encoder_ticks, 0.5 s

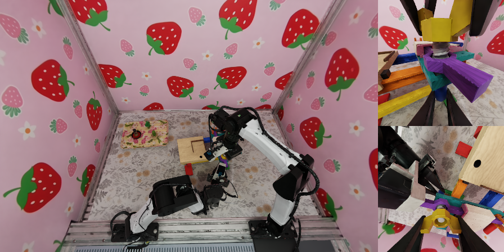R joints 37 107 111 -94 0 -81, 270 -103 217, 0 2 -100, 89 47 1, 57. L joints -73 125 49 75 -53 0, 262 -98 117, 94 -35 -1, -35 -94 0, 21. Camera -107 71 893, 63 -1 -78, -2 -100 0
2468,3261,3313,980,2044,1122,57,1214,3468,2604,2901,1447,2043,21

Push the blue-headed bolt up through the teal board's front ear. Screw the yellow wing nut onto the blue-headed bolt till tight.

2467,3266,3304,984,2045,1127,16,1214,3468,2604,2901,1447,2043,0
